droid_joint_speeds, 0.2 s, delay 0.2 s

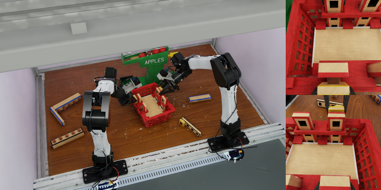R joints 20 111 76 -41 -59 -74, 324 -51 112, -15 85 -51, 99 17 0, 31. L joints -18 90 59 -34 39 53, 300 100 121, 13 -70 -71, -99 -17 -1, 31. Camera -598 311 1164, 65 -19 -74, -27 -96 1

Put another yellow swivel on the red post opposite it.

[0.00, 0.00, 0.00, 0.00, 0.00, -0.02, 1.00, -0.06, 0.02, 0.00, -0.13, 0.05, -0.05, 0.69]
